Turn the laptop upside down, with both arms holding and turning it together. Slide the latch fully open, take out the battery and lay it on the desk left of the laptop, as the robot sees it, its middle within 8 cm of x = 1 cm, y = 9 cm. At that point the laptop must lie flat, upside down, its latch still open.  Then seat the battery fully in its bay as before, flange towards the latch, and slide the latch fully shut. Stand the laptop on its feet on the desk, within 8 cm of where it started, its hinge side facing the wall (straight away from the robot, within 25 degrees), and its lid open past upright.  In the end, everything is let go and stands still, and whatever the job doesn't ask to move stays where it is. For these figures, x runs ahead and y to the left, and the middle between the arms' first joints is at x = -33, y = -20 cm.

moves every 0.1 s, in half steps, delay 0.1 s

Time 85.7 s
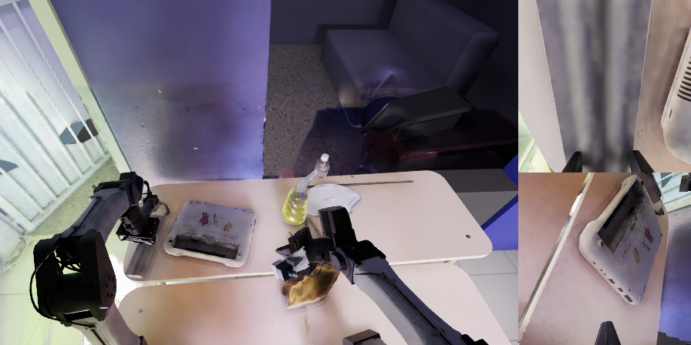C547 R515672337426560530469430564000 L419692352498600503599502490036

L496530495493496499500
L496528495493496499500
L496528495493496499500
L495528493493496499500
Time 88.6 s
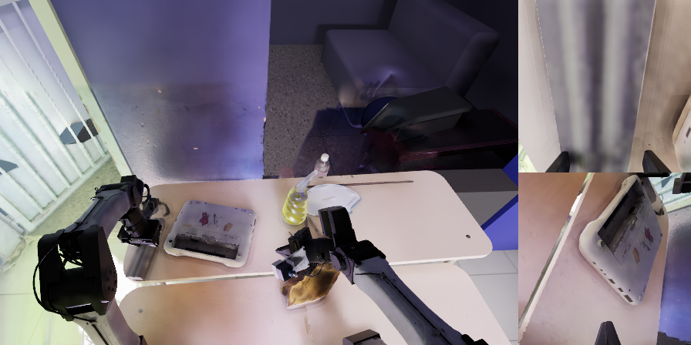C547 R515672337426560530469430564000 L418696352500600501600500494054

L503456497
L502442499
L503450501
L502460504
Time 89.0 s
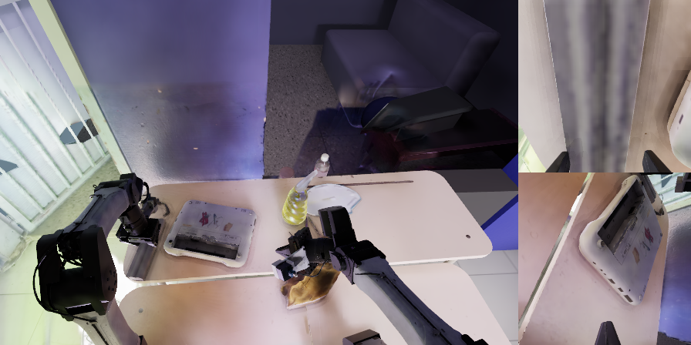C547 R515672337426560530469430564000 L418692352500600499600500493054

L503472501
L502474504504504500500
L501474506507504501500
L501474508507504501500
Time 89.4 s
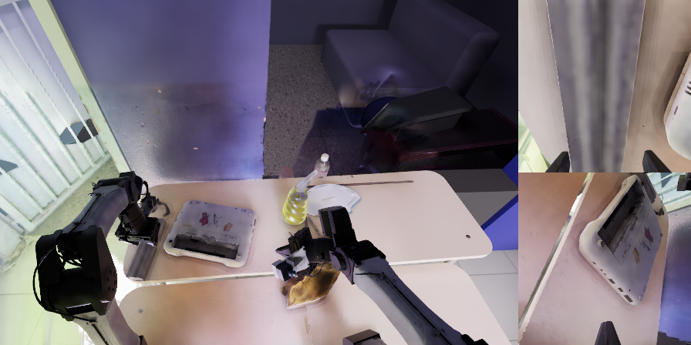C547 R515672337426560530469430564000 L418692351500600498600500493054

L501474508507504501500
L501476506507504501500
L502482504
L503488501
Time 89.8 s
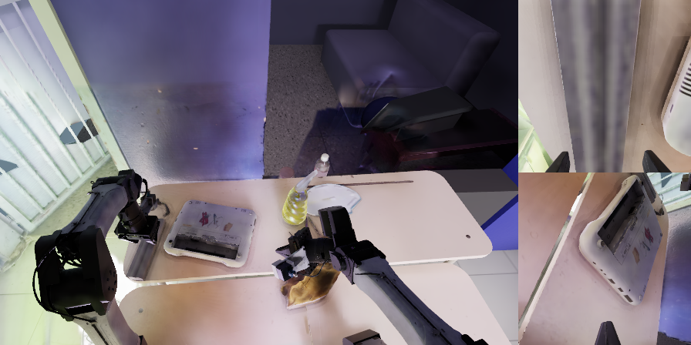C547 R515672337426560530469430564000 L418690352500600499600500492054

L501492502
L501496502
hold
hold
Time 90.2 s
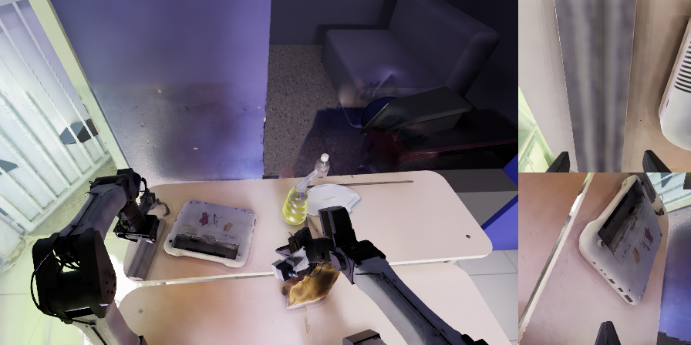C547 R515672337426560530469430564000 L418689352500600501600500491054

hold
L498512501501498506495
L497522499501498513495
L497530497501498517493
L498532496501498517500
L496530500502496514500
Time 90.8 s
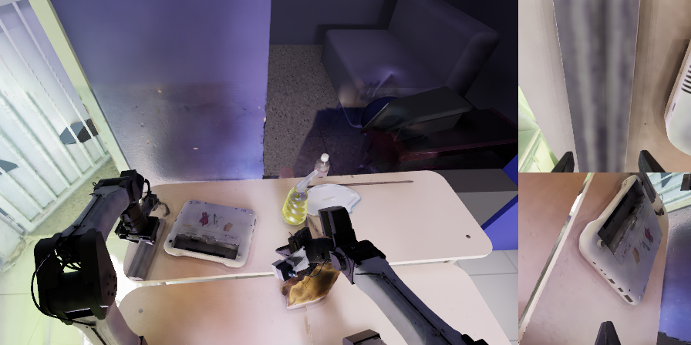C547 R515672337426560530469430564000 L418691351494600500599506489046

L494526502502494510500
L494526501502494506500
L496528500502494504500
L499526498
